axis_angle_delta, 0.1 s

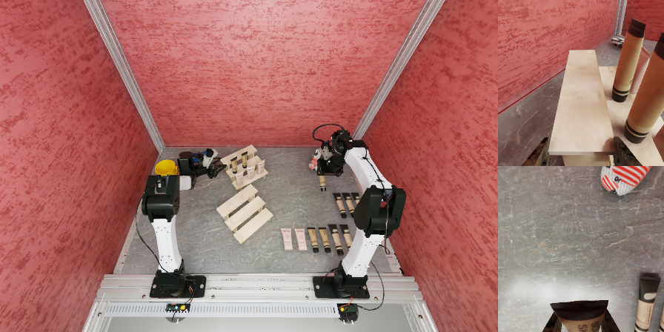R 434 -291 160, 26 13 -96, 8 -99 -11, 32. L 525 179 118, 54 -81 -20, -83 -55 -1, 51. Camera -120 50 894, 63 -1 -78, 0 -100 1

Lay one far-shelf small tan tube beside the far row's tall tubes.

right position: -2.9 -2.8 -3.8; rotation: -0.19 0.98 -0.11 13.4; gripper: 2.2
left position: 0.0 0.0 0.0; rotation: -0.59 0.71 -0.39 0.1; gripper: 4.3
